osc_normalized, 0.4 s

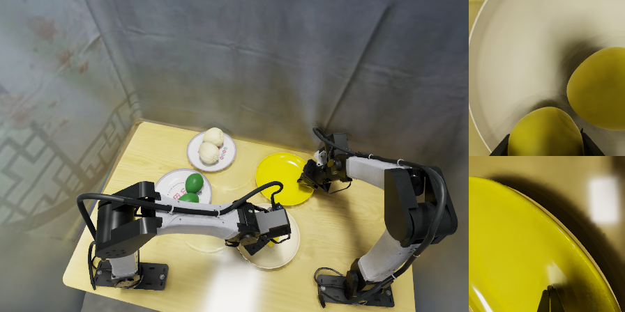R 329 -182 17, 21 46 -86, -30 -81 -50, 0. L 130 -17 40, 28 -9 -96, -73 -66 -15, 52. Camera -129 24 855, 54 2 -84, 6 -100 1

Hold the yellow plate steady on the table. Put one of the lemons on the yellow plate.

[0.000, 0.000, 0.000, 0.003, 0.003, 0.002, 1.00, 0.022, -0.075, 0.177, 0.003, 0.001, 0.000, 0.01]
